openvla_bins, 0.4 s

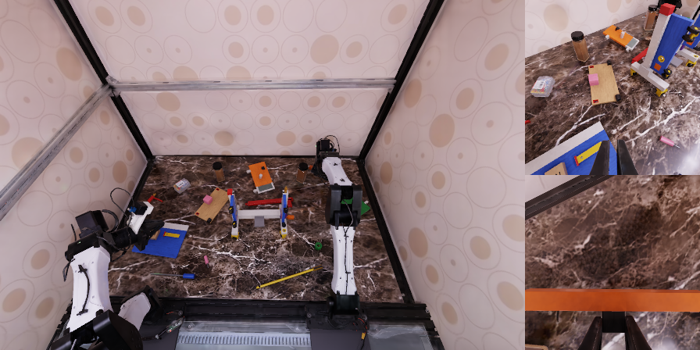R 300 -2 1097, 26 24 94, 86 38 -33, 19. L -351 166 761, 57 -20 80, 77 49 -42, 9. Camera 885, -1 -64 -77

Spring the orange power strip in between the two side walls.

128 128 128 128 128 128 0 128 128 128 128 128 128 21
